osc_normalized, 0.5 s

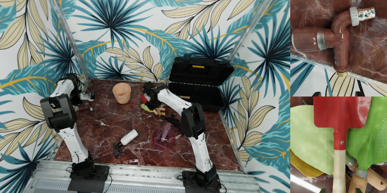R 418 -33 74, 28 -2 -96, 60 -78 19, 31. L 398 494 91, 11 20 -97, -95 -28 -16, 38. Camera -101 20 817, 64 1 -77, 6 -100 3

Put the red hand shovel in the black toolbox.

[0.044, 0.009, -0.187, 0.000, 0.000, 0.000, 0.36, 0.000, 0.000, 0.000, 0.000, 0.000, 0.000, 0.20]
